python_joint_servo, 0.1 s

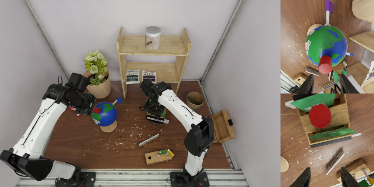R joints 34 104 102 -79 7 63, 311 -120 177, 16 -3 -99, -50 -87 -6, 51. L joints -17 82 97 -82 4 -97, 284 206 272, 34 -18 -92, 91 -17 37, 47. Camera -125 -42 883, 64 0 -77, 0 -100 0
right.servo_j([0.589, 1.812, 1.787, -1.387, 0.114, 1.098])
right.gripper.move(0.051)
left.servo_j([-0.302, 1.437, 1.694, -1.435, 0.073, -1.686])
left.gripper.move(0.047)

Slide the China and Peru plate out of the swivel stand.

right.servo_j([0.513, 1.896, 1.953, -1.439, 0.169, 0.798])
right.gripper.move(0.052)
left.gripper.move(0.048)
